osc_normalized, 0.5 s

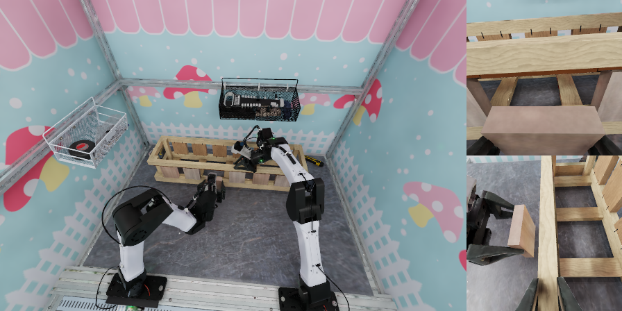R 458 -23 179, 0 82 -58, 100 -1 -1, 19. L 405 79 110, 99 -1 -16, -2 -100 -5, 77. Camera -105 -41 824, 70 4 -72, 7 -100 1

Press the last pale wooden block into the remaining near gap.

[0.000, 0.000, 0.000, 0.003, 0.002, -0.001, 1.00, -0.001, 0.000, -0.003, -0.006, -0.001, 0.002, 0.23]
